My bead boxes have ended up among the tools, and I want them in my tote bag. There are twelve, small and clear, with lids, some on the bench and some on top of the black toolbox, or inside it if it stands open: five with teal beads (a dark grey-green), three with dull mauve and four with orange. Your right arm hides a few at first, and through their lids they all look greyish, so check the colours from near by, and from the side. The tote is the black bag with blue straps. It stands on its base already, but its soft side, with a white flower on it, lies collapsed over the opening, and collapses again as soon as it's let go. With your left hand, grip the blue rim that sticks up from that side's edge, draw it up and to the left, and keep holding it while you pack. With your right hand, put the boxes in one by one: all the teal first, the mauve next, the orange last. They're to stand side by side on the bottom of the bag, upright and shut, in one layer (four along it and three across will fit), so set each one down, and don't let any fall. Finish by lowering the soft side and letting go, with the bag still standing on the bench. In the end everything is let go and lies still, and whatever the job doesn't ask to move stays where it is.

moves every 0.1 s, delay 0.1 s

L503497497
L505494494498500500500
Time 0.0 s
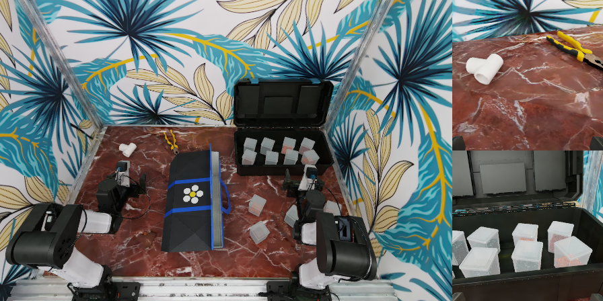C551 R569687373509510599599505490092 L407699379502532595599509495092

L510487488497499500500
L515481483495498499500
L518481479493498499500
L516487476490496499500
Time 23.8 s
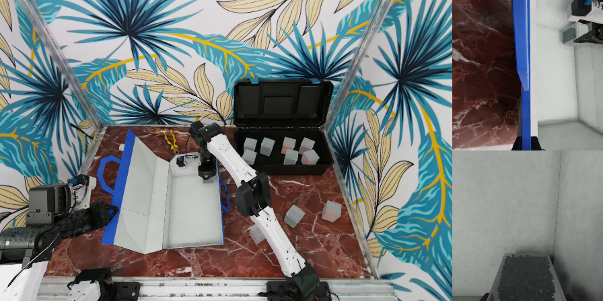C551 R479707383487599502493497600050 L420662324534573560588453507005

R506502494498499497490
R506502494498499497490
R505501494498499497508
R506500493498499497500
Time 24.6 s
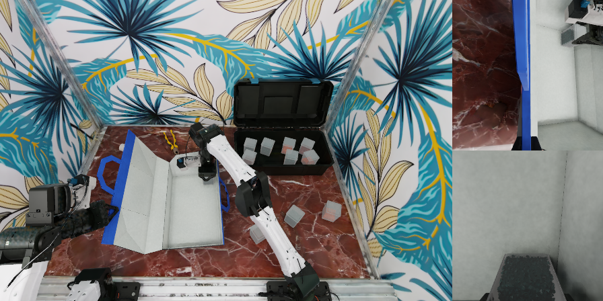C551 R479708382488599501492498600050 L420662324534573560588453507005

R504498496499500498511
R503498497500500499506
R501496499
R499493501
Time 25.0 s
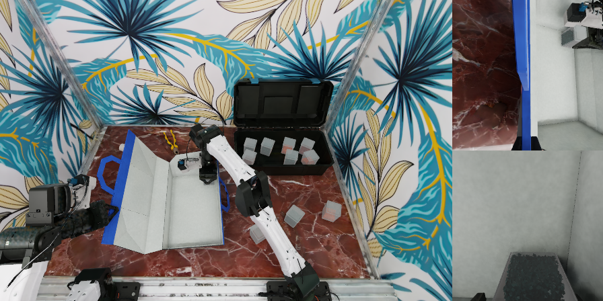C551 R481710380491600497492502600062 L420662324534573560588453507005

R495488506504500503500
R496480505505500504500
R498475504506500505500
R501461501507501507500
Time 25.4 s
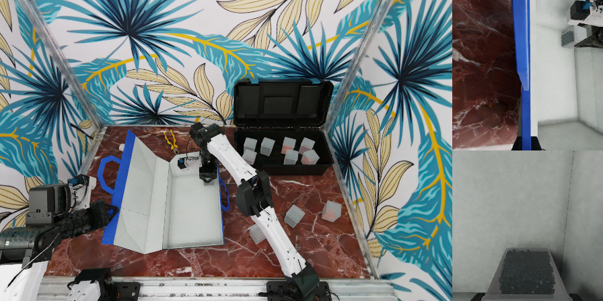C551 R480707381490599500492499600062 L420662324534573560588453507005

R501446502510502511500
R505434509513505516500
R511433512513507519500
R519451518510508519500
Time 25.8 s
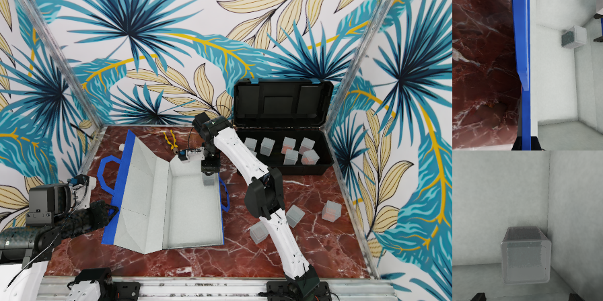C551 R483689380481598511495488599062 L420662324534573560588453507005

R524471522507509517500
R526487524504508516500
R513499518502505512500
R513504518501503511515
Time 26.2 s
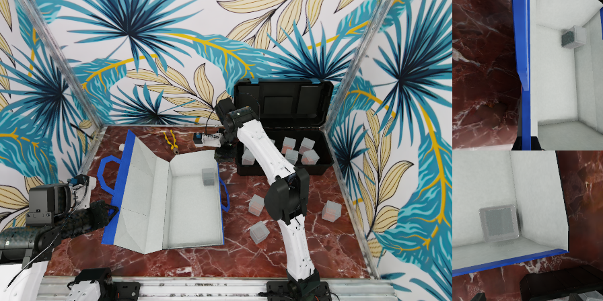C551 R494676386469593522508479598062 L420662324534573560588453507005

R516505520502503511515
R523507521501503512508
R519505518502503510500
R520506520502502509500
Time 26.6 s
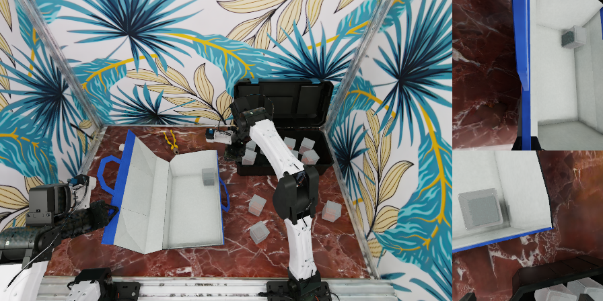C551 R501678390465591523513480597076 L420662324534573560588453507005

R519508519502501509500
R522512520501501510500
R517512515500501508500
R521513517500502508500
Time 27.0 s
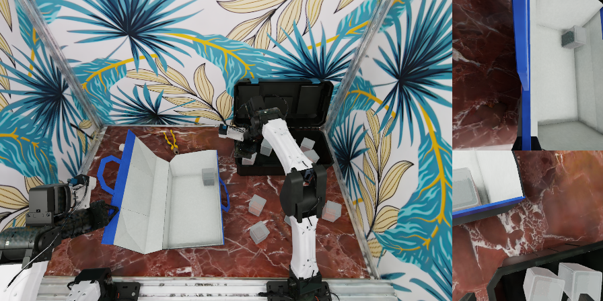C551 R512680396461588527521480596076 L420662324534573560588453507005

R520515518500501509500
R524520520499501509500
R518521516499501508500
R520527518498501508500
